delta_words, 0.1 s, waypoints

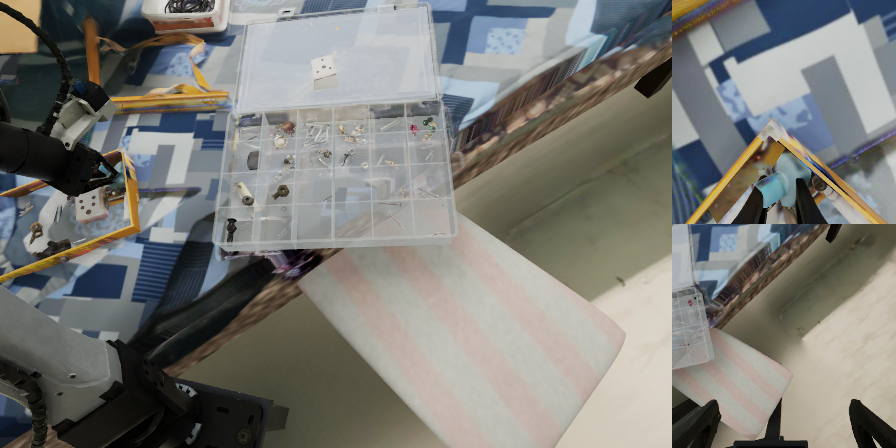R 307 234 165, 9 88 46, 98 1 -21, 93. L -402 532 332, 20 93 29, 87 -4 -49, 22. Camera 559, -9 91 40, 99 10 0

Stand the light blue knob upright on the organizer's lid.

R right 0 open 1 L left 3 up 13 away 3 tipaway 1 ccw 1 tipleft 1 close 5
